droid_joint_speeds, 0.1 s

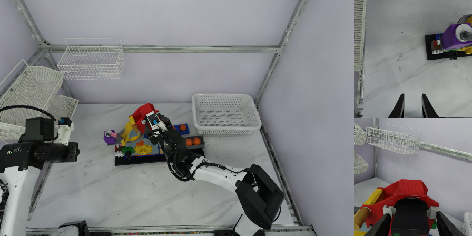R joints 49 94 60 34 21 -14, 382 39 290, 89 46 -1, 45 -86 25, 61. L joints 7 63 79 -75 4 5, 249 324 267, 52 -1 -85, 0 -100 1, 22. Camera -120 -41 891, 65 -2 -76, -2 -100 1

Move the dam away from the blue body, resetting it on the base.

[0.05, -0.19, -0.19, -0.01, 0.05, 0.00, 0.34, 0.00, 0.00, 0.00, 0.00, 0.00, 0.00, 0.78]
